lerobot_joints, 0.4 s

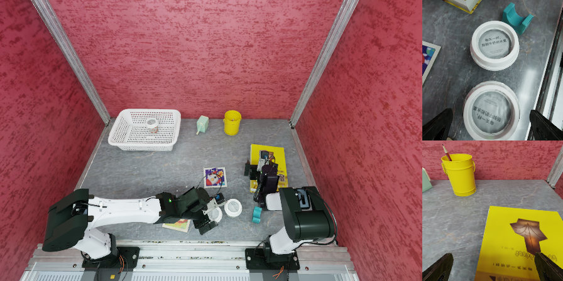R joints 3 90 19 51 5 0, 386 -295 85, 94 -3 -33, -2 -100 3, 93. L joints -70 91 53 -15 0 -1, 143 -72 84, 22 -57 -79, -93 -36 0, 93. Camera -118 -66 866, 63 0 -78, 1 -100 1
{"right_j1.pos": 3.2, "right_j2.pos": 89.8, "right_j3.pos": 19.3, "right_j4.pos": 51.3, "right_j5.pos": 4.9, "right_j6.pos": 0.4, "right_grip.pos": 100, "left_j1.pos": -69.6, "left_j2.pos": 90.6, "left_j3.pos": 53.3, "left_j4.pos": -14.6, "left_j5.pos": -0.3, "left_j6.pos": -0.6, "left_grip.pos": 99}

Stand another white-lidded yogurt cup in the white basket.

{"right_j1.pos": 3.2, "right_j2.pos": 89.8, "right_j3.pos": 19.3, "right_j4.pos": 51.3, "right_j5.pos": 4.9, "right_j6.pos": 0.4, "right_grip.pos": 100, "left_j1.pos": -69.6, "left_j2.pos": 93.6, "left_j3.pos": 52.1, "left_j4.pos": -9.6, "left_j5.pos": -0.3, "left_j6.pos": -0.6, "left_grip.pos": 100}
